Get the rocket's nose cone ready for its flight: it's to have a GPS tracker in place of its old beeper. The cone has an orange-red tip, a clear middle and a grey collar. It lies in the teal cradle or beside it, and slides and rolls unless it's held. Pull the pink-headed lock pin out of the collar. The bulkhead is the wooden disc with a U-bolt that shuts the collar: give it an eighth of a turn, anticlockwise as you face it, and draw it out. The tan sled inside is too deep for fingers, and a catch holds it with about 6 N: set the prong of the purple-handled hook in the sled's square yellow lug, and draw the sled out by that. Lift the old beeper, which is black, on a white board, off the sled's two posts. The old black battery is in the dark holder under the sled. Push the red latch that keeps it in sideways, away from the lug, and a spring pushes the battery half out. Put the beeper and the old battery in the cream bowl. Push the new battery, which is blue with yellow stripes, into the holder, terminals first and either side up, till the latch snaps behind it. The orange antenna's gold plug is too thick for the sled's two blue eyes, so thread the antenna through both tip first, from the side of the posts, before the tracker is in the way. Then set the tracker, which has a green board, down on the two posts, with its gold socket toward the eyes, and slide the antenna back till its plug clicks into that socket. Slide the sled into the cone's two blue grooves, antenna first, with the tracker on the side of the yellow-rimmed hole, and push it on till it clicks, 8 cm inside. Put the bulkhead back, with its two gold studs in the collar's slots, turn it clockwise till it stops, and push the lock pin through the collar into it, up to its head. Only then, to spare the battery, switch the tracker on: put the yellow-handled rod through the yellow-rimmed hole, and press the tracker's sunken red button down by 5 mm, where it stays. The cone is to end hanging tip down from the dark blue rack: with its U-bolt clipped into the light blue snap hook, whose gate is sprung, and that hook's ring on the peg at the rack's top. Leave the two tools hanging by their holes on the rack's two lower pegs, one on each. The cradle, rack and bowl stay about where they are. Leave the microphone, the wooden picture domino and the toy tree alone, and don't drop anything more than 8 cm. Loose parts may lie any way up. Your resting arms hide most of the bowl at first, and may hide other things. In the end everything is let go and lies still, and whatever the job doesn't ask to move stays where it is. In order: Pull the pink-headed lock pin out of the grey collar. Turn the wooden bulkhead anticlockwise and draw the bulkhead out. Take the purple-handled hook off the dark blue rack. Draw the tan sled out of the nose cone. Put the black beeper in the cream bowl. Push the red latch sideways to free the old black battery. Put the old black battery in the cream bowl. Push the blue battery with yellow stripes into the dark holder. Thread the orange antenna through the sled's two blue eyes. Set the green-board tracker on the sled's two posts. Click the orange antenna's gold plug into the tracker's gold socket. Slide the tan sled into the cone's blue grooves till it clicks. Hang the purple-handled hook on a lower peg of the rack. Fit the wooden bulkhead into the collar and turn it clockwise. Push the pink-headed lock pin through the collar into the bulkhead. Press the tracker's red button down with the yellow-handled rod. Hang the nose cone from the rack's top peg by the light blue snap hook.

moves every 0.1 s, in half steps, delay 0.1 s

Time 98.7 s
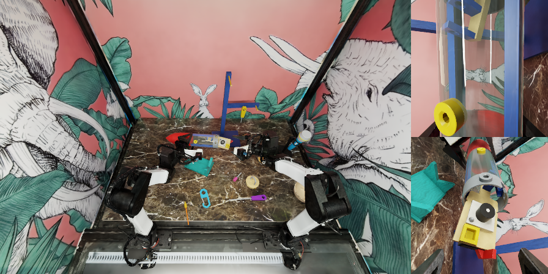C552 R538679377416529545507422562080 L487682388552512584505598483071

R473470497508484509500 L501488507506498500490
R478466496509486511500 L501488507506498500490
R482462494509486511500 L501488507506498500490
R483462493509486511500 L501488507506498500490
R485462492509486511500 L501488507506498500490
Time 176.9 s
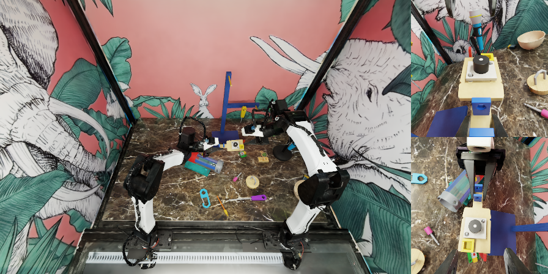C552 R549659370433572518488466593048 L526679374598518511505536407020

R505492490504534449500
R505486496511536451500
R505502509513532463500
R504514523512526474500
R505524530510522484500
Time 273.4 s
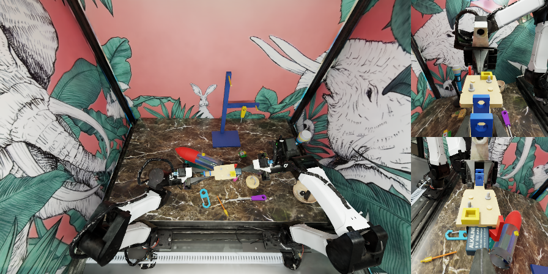C552 R541658329405531500490470595000 L508658325599483504509529405020

R500516497
R500518497
R500516497
R499514498
R499512498
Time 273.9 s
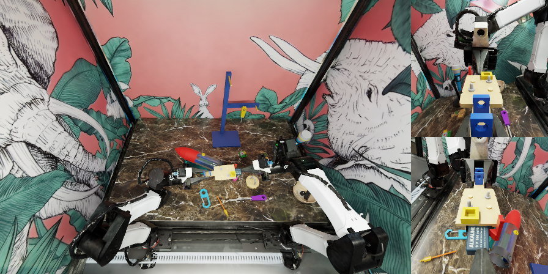C552 R541659329405532501491470595000 L508658325599484504509529405020

R499510498
R499506498
R499504498
hold
hold
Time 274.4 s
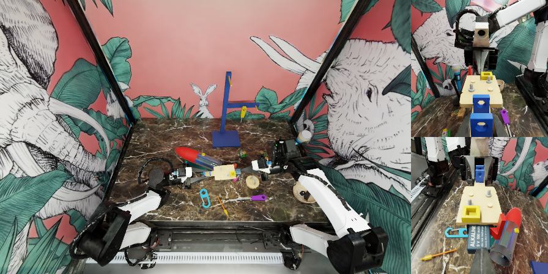C552 R541660329406533502491470595000 L507658325599484504509529405020

R503504497
R509506498496500501500
R513508497
R516510497494498502500
R513506500
R508500501 L501504502
R502490499501498507500 L503506500
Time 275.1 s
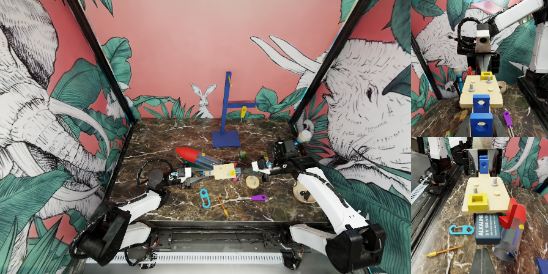C552 R542663329406535500490474596000 L507657325598482505510531405020

R499486498502500506500 L503508500
R498486501504500507500 L503508500
R500482503504500507500 L501508502
R500482503505500506500 L501506502
R501482502505500506500 L501506502
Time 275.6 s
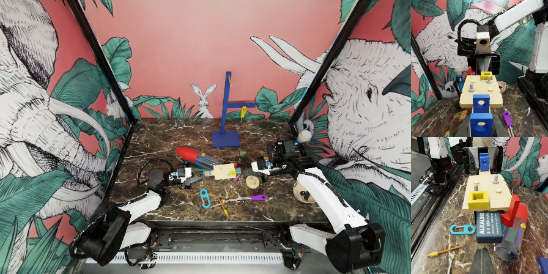C552 R542664328406535500490475596000 L507657325598482505510531405020

R501482502505500506500 L501506502
R501482502505500506500
R501486502502498506500
R500488500
R501492502
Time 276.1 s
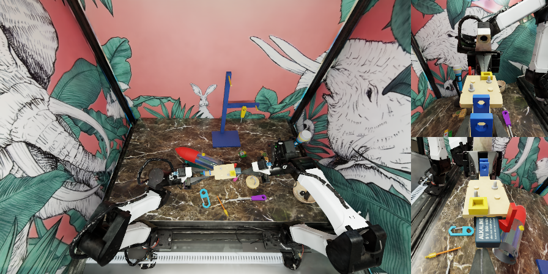C552 R541662328406533500491473596000 L507658326598483505510529405020

R501494502
R501496502
hold
hold
hold
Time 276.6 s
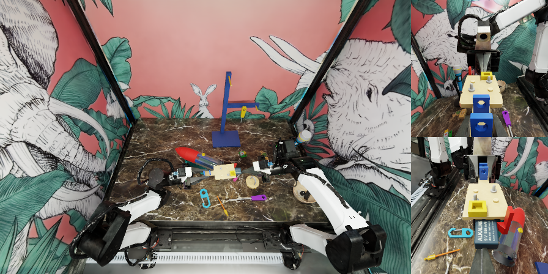C552 R542661328405532500490472596000 L507658326598483505510529405020

hold
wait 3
R498500504
R495500507503502497500
R492500507
R491500505
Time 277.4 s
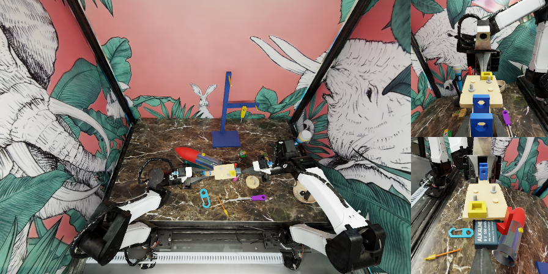C552 R542661329405532500490473596000 L507658326598483505510529405020

R488500505
R487502503
R486504502
R484504500503500497500
R489508499
